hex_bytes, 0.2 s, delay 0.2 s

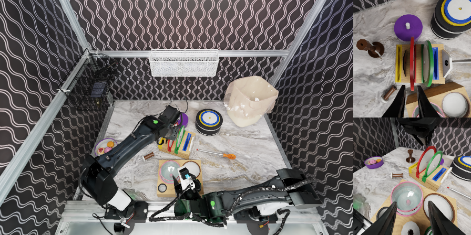R 8 700 241, -41 34 85, 90 1 43, 52. L -41 669 450, 12 86 50, 95 5 -30, 19. Camera 870, -1 77 63, 100 1 0

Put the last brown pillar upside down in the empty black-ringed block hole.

8008008008008008006CD78374F7577957388D0BAC
